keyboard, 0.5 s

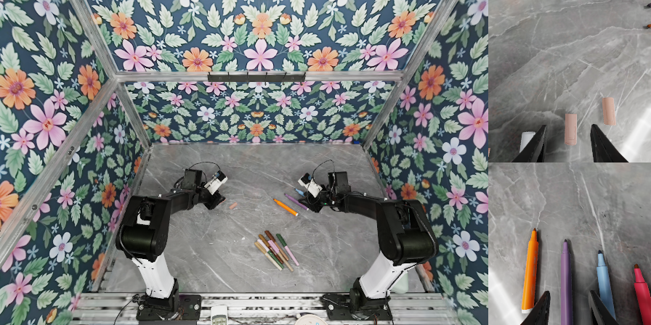R 244 848 503, -55 71 45, 66 3 75, 42. L -111 850 518, 53 72 45, 66 -2 -75, 41. Camera 903, -1 77 64, 100 1 0

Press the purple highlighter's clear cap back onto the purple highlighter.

R> d1 x1
